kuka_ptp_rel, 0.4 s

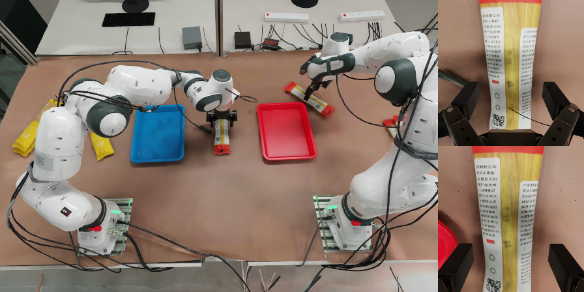R joints -2 30 5 -111 -6 142 -37, 619 -491 47, 0 -1 -100, 71 -70 1, 82. L joints -33 43 -19 -93 17 133 -60, 440 -1 43, 0 1 -100, -1 -100 -1, 83. Camera -184 5 1073, 44 1 -90, -2 -100 -2

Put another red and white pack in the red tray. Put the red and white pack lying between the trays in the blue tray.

R: PTP_REL {A1 -0.02, A2 0.07, A3 -0.05, A4 0.15, A5 0.05, A6 -0.10, A7 -0.11}
R: GRIP(82.6)
L: PTP_REL {A1 0.00, A2 0.00, A3 0.00, A4 0.04, A5 0.00, A6 -0.05, A7 0.00}
